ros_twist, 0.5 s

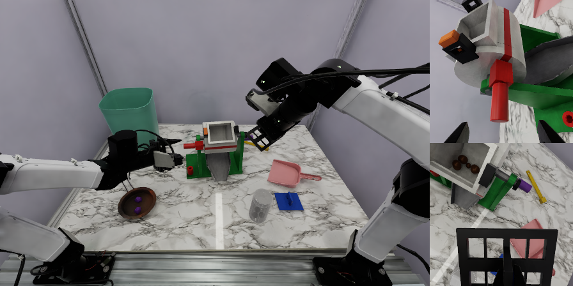R 274 -152 309, 55 13 -83, 55 -80 24, 6. L 319 130 193, 59 -78 -21, -42 -8 -90, 60. Camera -176 7 636, 77 -1 -64, 0 -100 1

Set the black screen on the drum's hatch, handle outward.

right_twist: {linear: {x: 0.047, y: 0.187, z: -0.020}, angular: {x: 0.60, y: -0.35, z: -0.46}}
right_gripper: {position: 0.000}
left_twist: {linear: {x: 0.000, y: 0.000, z: 0.000}, angular: {x: 0.00, y: 0.00, z: 0.00}}
left_gripper: {position: 0.060}
